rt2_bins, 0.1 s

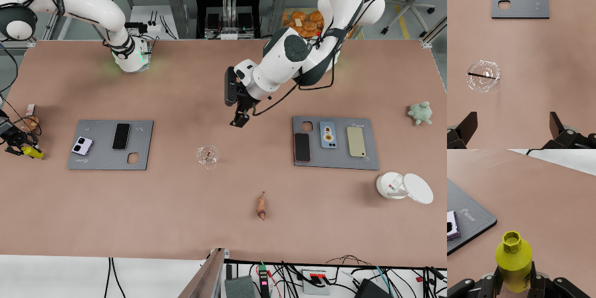R 566 -892 54, 53 56 -64, 72 -69 -1, 36. L 479 49 312, 1 -42 -91, -100 -2 0, 89. Camera 885 49 1048, -34 -3 -94, -3 100 -3

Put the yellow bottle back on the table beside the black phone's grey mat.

0 128 128 126 128 128 128 255 128 128 128 128 128 128 0
